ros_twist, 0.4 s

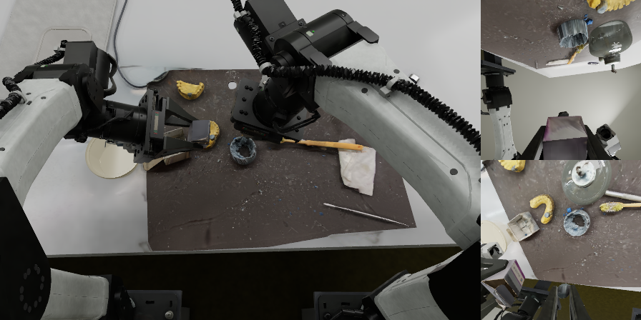R 269 -4 160, 7 31 -95, -17 -93 -32, 12. L 268 85 145, 5 -87 -48, 99 -1 12, 35. Camera 3 6 698, 38 1 -93, 1 -100 -1

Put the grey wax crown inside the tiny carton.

right_twist: {linear: {x: -0.003, y: 0.028, z: 0.003}, angular: {x: 0.07, y: -0.10, z: 0.23}}
right_gripper: {position: 0.008}
left_twist: {linear: {x: 0.000, y: 0.000, z: 0.000}, angular: {x: 0.00, y: 0.00, z: 0.00}}
left_gripper: {position: 0.033}
